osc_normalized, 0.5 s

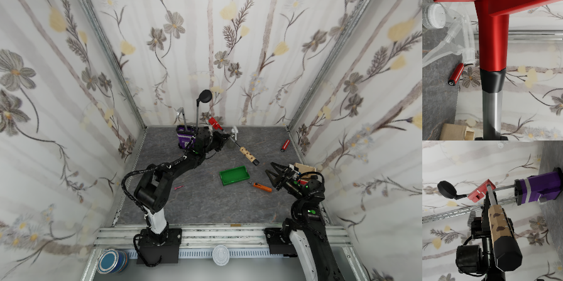R 241 -216 253, 79 61 -2, -14 16 -98, 54. L 434 -29 255, 59 -79 -18, 5 -18 98, 10. Camera -112 73 897, 63 -2 -78, -1 -100 1

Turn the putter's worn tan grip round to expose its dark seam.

[-0.003, 0.002, 0.000, 0.000, 0.000, 0.000, -0.12, 0.008, -0.066, -0.054, -0.027, 0.053, 0.015, 1.00]
